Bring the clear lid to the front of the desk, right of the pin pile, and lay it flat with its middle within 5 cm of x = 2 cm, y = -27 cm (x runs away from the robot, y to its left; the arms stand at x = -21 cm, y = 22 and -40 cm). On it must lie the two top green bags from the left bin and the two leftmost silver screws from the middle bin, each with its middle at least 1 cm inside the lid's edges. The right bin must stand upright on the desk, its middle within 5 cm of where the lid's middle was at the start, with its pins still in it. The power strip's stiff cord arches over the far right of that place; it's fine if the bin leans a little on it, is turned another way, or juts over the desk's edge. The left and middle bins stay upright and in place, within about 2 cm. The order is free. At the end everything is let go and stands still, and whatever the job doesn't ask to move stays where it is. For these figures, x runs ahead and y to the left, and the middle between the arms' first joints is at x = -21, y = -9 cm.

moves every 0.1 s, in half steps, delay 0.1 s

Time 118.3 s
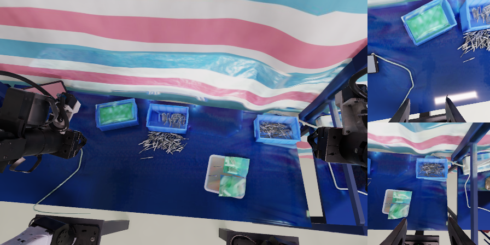C567 R575617290503589546600499495051 L424642298511593535596499473043

L488474505512496501500
L488472505512496501500
L488474505512494501500
L488472505512494501500
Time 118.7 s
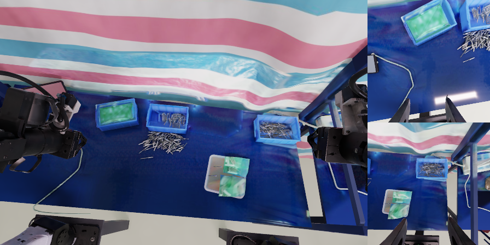C567 R575617290503589546600499495051 L424642298511593535596499473043

L486474505512494501500
L486472505512494499500
L488472505512494499500
L488474505512496501500
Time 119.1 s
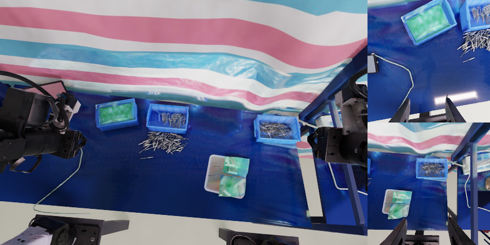C567 R575617290503589546600499495051 L424642298511593535596499473043

L488472505512494501500
L488472505512494501500
L486472505512494501500
L486472505512494499500
L488472505512494499500
L488472505512496501500
L488474505512496501500
done
